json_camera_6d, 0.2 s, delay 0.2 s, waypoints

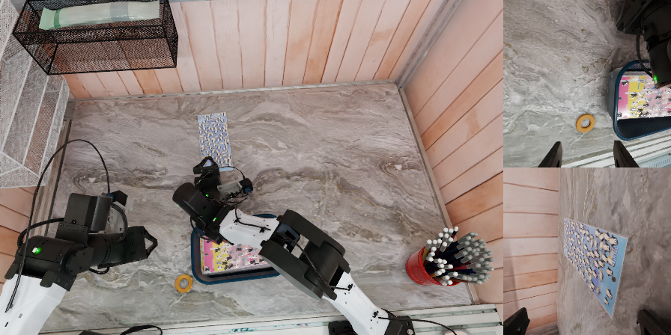R -114 14 896, -4 -63 78, 12 77 63, 90. L -238 172 696, 32 16 93, 93 -27 -27, 42. Camera 861, -1 -44 -90
{"right": {"position": [-0.114, 0.014, 0.896], "rotation": [0.992, -0.117, -0.047, 0.120, 0.767, 0.630], "gripper": 0.090}, "left": {"position": [-0.238, 0.172, 0.696], "rotation": [-0.205, -0.950, 0.236, 0.925, -0.267, -0.270], "gripper": 0.042}}

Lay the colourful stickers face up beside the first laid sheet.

{"right": {"position": [-0.104, 0.019, 0.838], "rotation": [0.990, -0.114, -0.084, 0.141, 0.787, 0.601], "gripper": 0.091}, "left": {"position": [-0.238, 0.172, 0.696], "rotation": [-0.197, -0.951, 0.237, 0.926, -0.260, -0.272], "gripper": 0.042}}
